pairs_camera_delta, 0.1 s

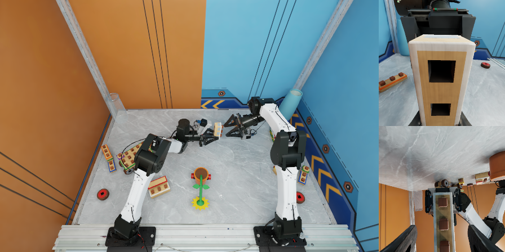R 192 21 918, -84 40 37, 2 70 -72, 64. L 141 51 945, 100 0 2, 1 72 -70, 31. Camera 871, -1 -65 -76

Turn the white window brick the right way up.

R: position x=-4 y=-11 z=-10 rotation rx=+1.6 ry=-1.8 rz=+2.1 grip=+1 | L: position x=-1 y=+0 z=+2 rotation rx=+2.9 ry=+0.8 rz=-0.6 grip=-31
